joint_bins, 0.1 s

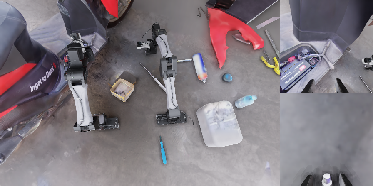R joints 5 153 141 -74 -25 -83, 511 -106 14, 0 44 -90, 100 -2 -1, 40. L joints 0 77 111 -68 0 -8, 336 236 426, 82 1 -57, 9 -99 12, 32. Camera -164 -5 1298, 27 -2 -96, -8 -100 0

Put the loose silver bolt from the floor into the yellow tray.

128 128 128 128 128 128 113 128 128 128 128 128 128 89
